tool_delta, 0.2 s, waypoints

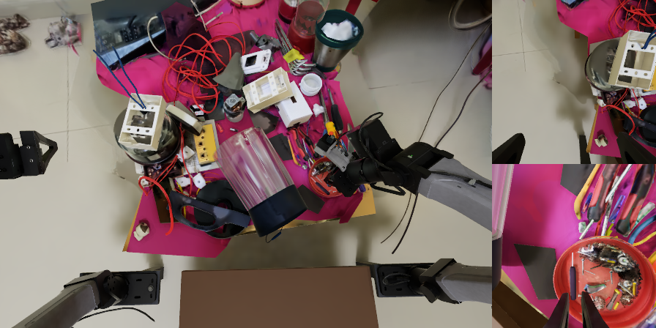R 232 662 159, -33 94 9, 70 18 69, 14. L -384 416 153, -4 87 50, 100 2 5, 92. Camera 730, 1 96 29, 100 -1 0

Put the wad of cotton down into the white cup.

R513511492497498515505 L500500500
